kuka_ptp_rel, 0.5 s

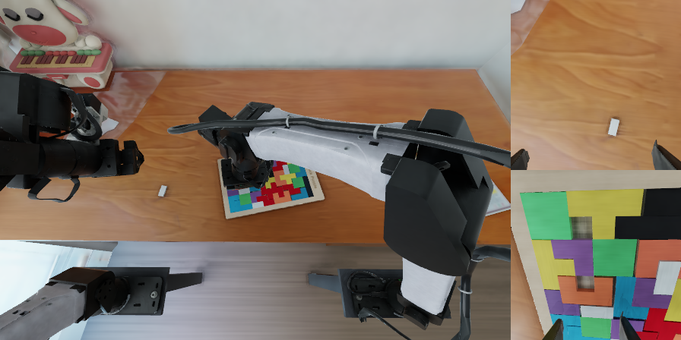R joints 52 124 95 -57 -3 42, 252 36 38, 0 10 -100, 18 -98 -10, 40. L joints -6 64 52 -52 -4 -9, 261 298 154, 44 4 -90, 8 -100 0, 91. Camera 53 -1 558, 42 1 -91, 1 -100 0

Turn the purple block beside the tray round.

R: PTP_REL {A1 -0.03, A2 -0.08, A3 -0.12, A4 0.00, A5 0.00, A6 0.11}
R: GRIP(39.8)
L: GRIP(91.8)
